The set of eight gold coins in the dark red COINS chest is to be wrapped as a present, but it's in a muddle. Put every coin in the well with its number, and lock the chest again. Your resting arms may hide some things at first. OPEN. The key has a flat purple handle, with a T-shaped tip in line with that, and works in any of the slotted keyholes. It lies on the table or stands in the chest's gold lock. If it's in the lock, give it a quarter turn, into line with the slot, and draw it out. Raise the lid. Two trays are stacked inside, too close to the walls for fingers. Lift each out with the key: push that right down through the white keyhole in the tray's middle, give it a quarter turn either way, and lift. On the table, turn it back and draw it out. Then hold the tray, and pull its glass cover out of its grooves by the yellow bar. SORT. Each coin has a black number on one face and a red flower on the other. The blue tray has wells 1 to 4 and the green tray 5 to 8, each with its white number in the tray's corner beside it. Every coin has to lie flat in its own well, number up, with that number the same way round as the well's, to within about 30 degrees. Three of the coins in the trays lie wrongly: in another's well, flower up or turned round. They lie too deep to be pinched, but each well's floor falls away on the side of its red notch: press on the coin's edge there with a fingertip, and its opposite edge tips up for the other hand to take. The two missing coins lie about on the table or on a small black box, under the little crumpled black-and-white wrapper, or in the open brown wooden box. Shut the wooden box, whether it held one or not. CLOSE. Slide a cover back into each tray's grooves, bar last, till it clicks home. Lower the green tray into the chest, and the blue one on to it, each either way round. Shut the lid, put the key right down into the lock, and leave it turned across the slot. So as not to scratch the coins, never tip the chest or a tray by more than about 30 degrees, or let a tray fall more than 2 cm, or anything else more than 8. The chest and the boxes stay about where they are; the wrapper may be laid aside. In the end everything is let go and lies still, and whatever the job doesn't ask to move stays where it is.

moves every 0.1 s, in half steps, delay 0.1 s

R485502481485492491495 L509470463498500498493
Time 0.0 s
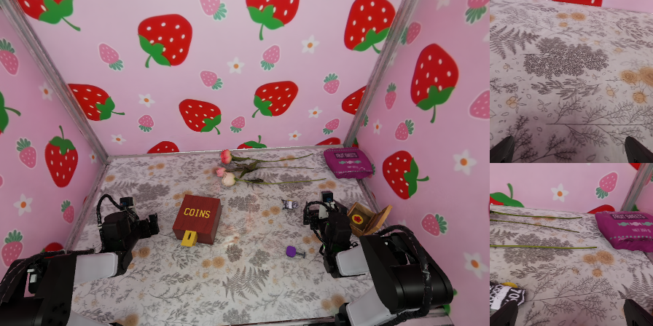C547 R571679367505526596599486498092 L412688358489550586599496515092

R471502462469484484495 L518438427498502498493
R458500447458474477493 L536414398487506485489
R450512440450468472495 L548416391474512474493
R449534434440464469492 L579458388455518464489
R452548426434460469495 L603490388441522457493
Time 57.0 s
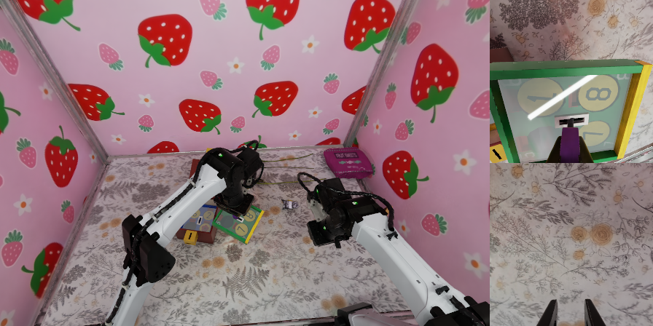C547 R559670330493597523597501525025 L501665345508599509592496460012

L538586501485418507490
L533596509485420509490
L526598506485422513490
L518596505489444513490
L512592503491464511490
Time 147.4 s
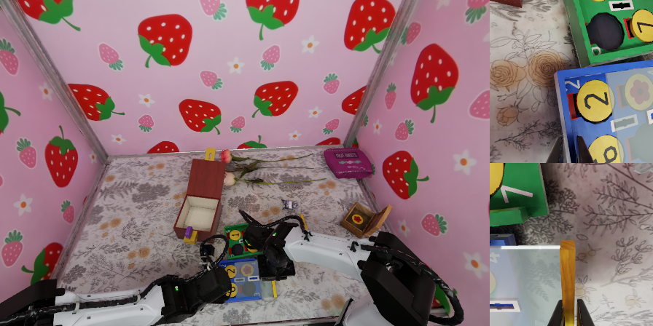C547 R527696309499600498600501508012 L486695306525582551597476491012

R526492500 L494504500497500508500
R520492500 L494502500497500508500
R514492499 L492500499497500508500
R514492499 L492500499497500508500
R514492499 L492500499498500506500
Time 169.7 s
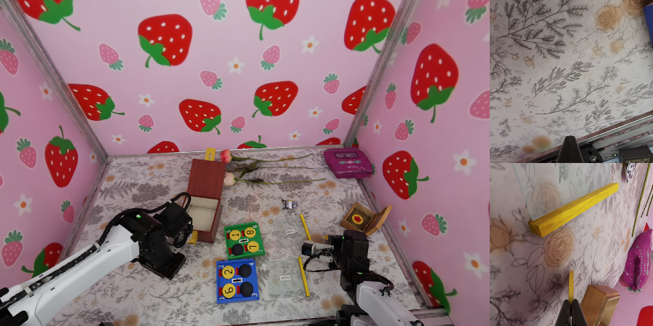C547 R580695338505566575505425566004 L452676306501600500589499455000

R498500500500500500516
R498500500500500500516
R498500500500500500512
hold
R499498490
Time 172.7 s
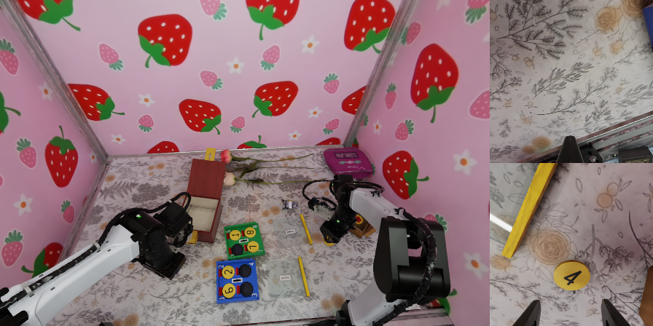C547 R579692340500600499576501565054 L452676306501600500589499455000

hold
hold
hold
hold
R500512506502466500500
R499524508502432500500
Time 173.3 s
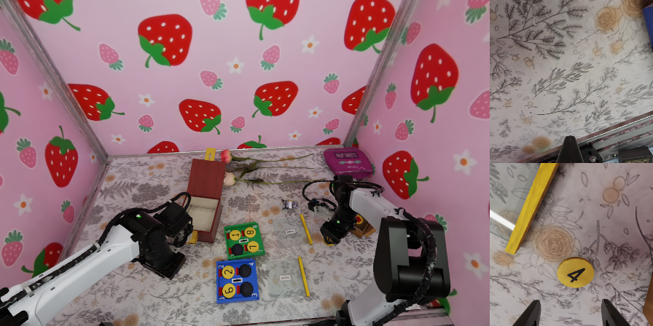C547 R579692340500600499571501570054 L452676306501600500589499455000

R499534510502404500500
R499546508498390500500
R500554504496416500500
R500556502498446500500
R500544500498472500500
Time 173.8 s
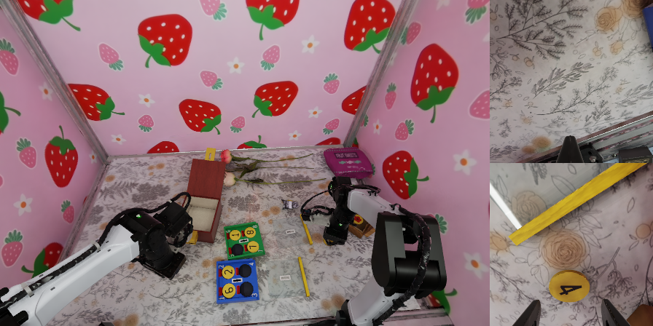C547 R580698341500600499532501595054 L452676306501600500589499455000

R500530498500484500500
R500520500500490500500
R498516496498494500500
R499516492
R499516492
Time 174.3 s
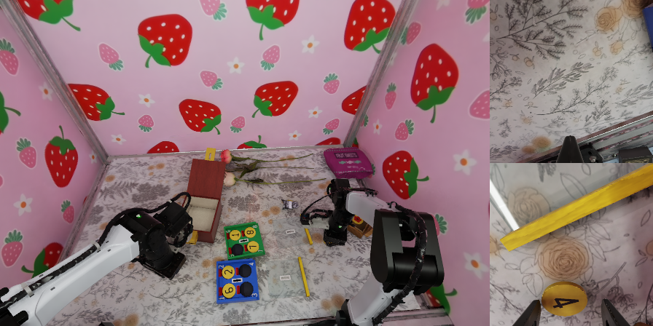C547 R580699342501600500528500596054 L452676306501600500589499455000

R499514492
R498510494
R500504498
hold
R500500500500500500460
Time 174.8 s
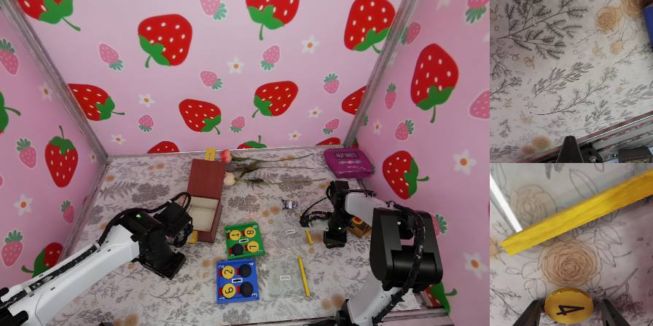C547 R580701341500600499527501596046 L452676306501600500589499455000

R500500498500500500460
R500500500500500500462
R500500498500500500462
R500500498500500500462
hold
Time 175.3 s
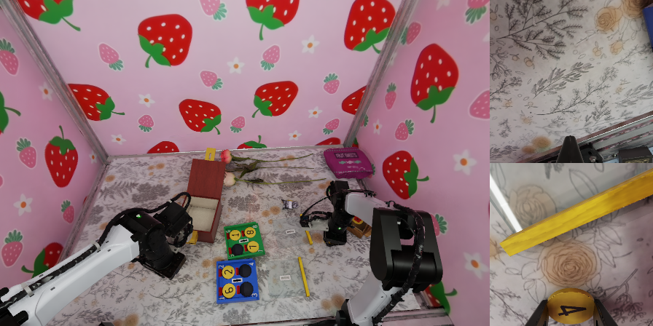C547 R580701341500600499527501596039 L452676306501600500589499455000

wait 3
R500482498
R500466498
R500450498
R500434504
R474420500504488500490
R447414488504476500490
R410436469500454500490
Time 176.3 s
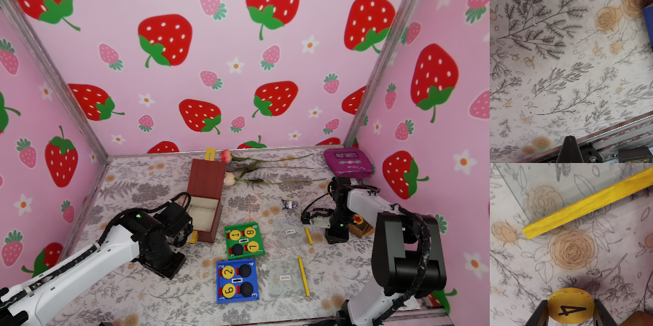C547 R576691340501600499520501598039 L452676306501600500589499455000

R389456457500436500490
R381474453498428500490
R384486449498426500490
R384488449498426500490
R383488451500426500490
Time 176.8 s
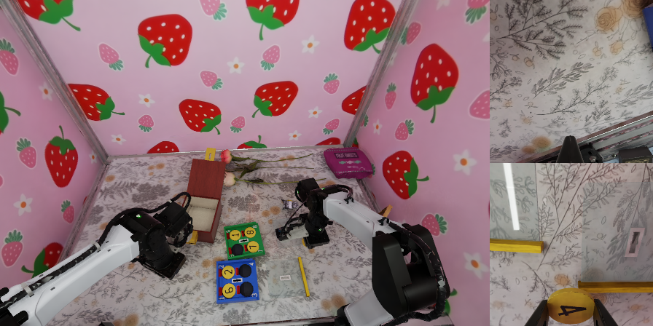C547 R553689332501600498476502597039 L452676306501600500589499455000

R383488451500426500490
R383488455502426502490
R381488461502428502490
R376486464502428502490
R374486464502426502490
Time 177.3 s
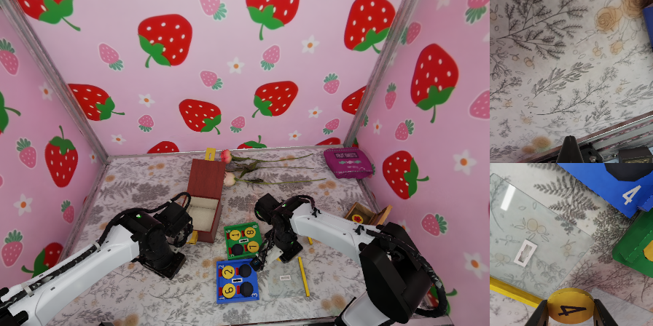C547 R529689322502600499431502572039 L452676306501600500589499455000

R375488462500424502490
R390508466500424500490
R404528469500424500490
R441524481500446500490
R464508495502468502490
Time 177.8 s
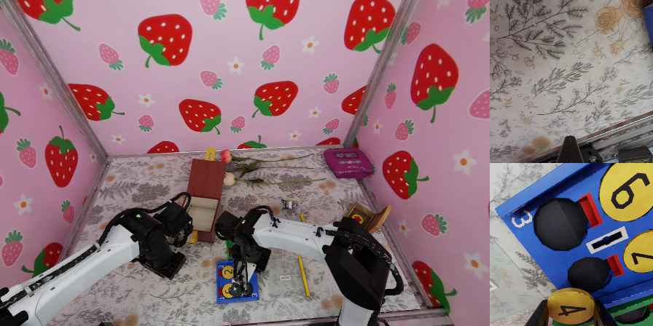C547 R510694314504600498405505531039 L452676306501600500589499455000

R477490508504486506490
R479486510504494506490
R481486509504496506490
R483486509504498504490
R488488505
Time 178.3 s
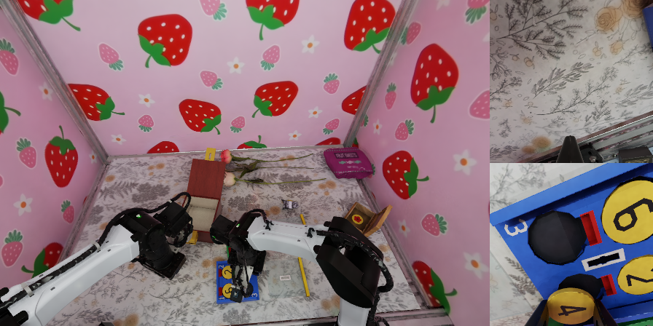C547 R508693315502600499404502527039 L452676306501600500589499455000

R494494502
hold
hold
hold
hold
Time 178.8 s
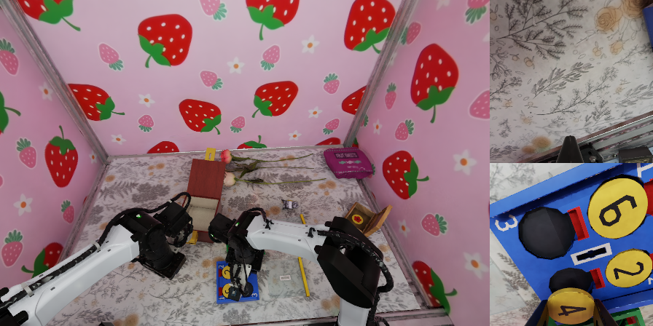C547 R506692315501600500403501526039 L452676306501600500589499455000

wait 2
R498502496
R497504492
R497510492
R498514496
R500520500
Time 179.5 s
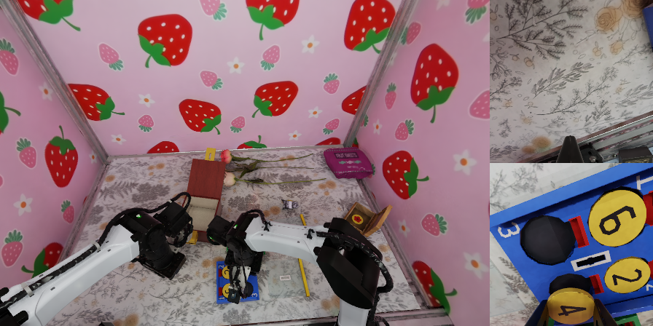C547 R506693314502600500403502524039 L452676306501600500589499455000

R502524502
R502520502
R504516500
R504512500
R504512500
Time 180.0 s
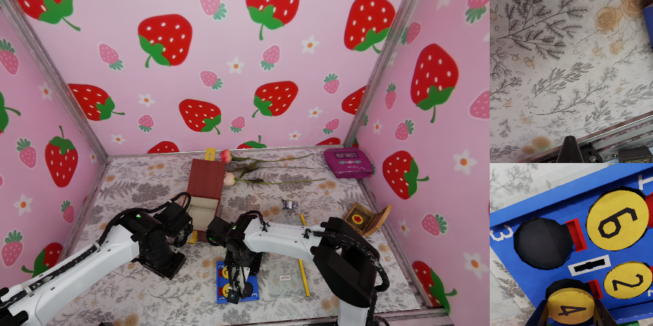C547 R505694314501600500403501525039 L452676306501600500589499455000

R506512498
R504510498
R504506500
hold
hold
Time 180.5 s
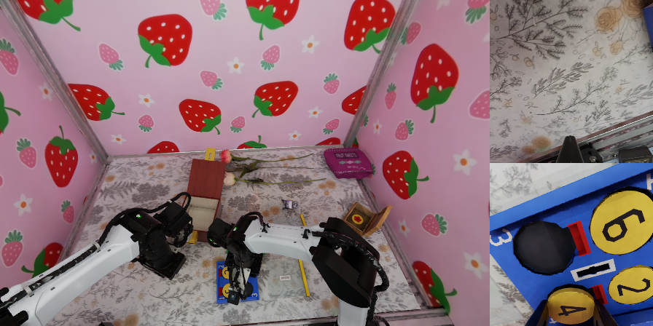C547 R506695314502600500403501526039 L452676306501600500589499455000

hold
hold
R500500500500500500514
R500500500500500500507
R500500500500500500506
hold
